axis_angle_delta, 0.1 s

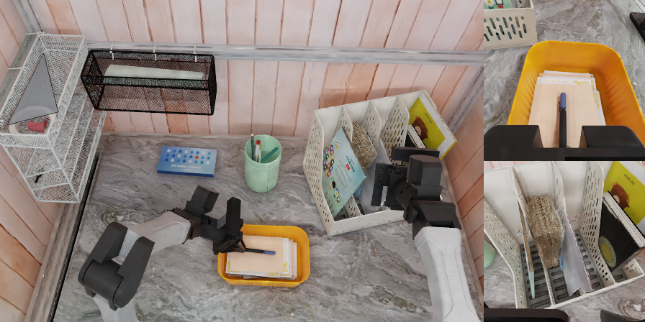R 342 -314 239, 76 -3 -65, -4 -100 0, 74. L 275 47 43, -3 -83 -55, -100 -1 7, 8. Camera -192 26 1134, 57 2 -82, 4 -100 0

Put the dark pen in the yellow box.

right position: 0.0 0.0 0.0; rotation: -0.24 0.95 0.19 0.1
left position: 1.1 -0.1 0.3; rotation: 0.17 -0.97 0.17 3.1; gripper: 0.0
